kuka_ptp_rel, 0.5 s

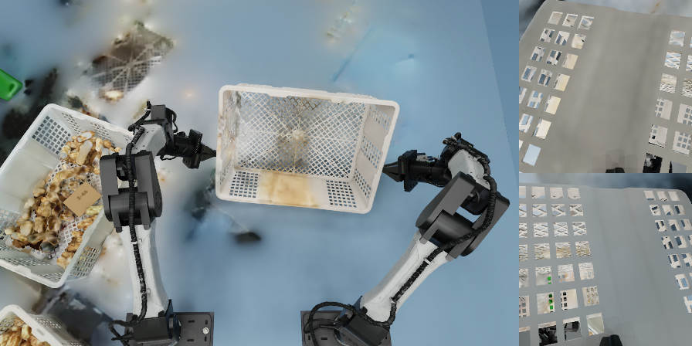R joints -37 144 106 -64 -50 20, 418 -363 184, 36 70 -63, -75 -19 -64, 0. L joints 5 147 105 -47 56 -50, 476 117 163, 8 -82 -56, 79 -29 54, 0. Camera 67 4 1059, 36 -1 -93, -1 -100 1

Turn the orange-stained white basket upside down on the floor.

R: PTP_REL {A1 -0.02, A2 0.88, A3 -0.43, A4 2.01, A5 1.59, A6 1.94}
L: PTP_REL {A1 0.61, A2 7.21, A3 9.29, A4 -9.45, A5 1.13, A6 1.49}
